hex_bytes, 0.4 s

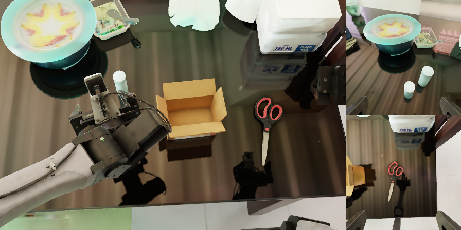R 339 556 296, -1 89 45, 100 0 2, 91. L -135 671 309, -36 45 82, 92 2 40, 92. Camera 858, 3 92 39, 100 -4 0

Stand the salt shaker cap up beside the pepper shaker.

8008008008008008000018098047F5800800800011
